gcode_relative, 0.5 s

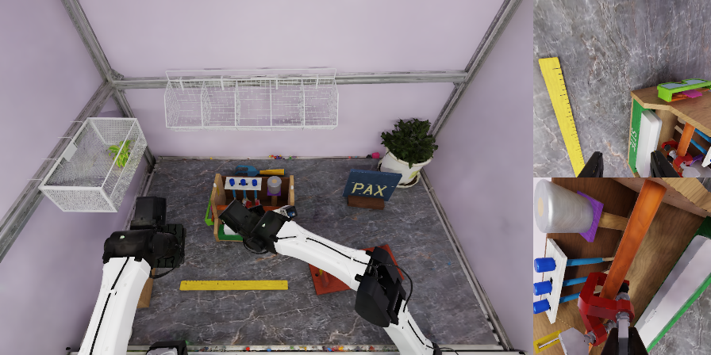R 374 102 151, 71 3 -70, -65 -33 -68, 5. L 264 305 191, 43 -6 -90, 90 0 43, 34. Camera -60 60 872, 64 1 -77, 0 -100 -2

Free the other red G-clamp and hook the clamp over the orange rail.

T1 G91 G1 X0.0 Y0.0 Z0.1 A0.2 B-0.1 C0.2 S0.0
